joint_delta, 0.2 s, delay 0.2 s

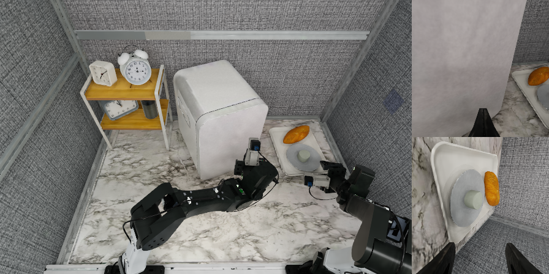R joints -29 81 30 18 -30 -107, 358 -402 116, 87 9 -48, 48 4 88, 60. L joints -62 114 80 11 -57 -17, 363 -89 227, 98 -6 -20, -7 -100 -3, 0. Camera -121 68 894, 64 -1 -77, 0 -100 0

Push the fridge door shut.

R500500500500500500501 L499495494502503501500
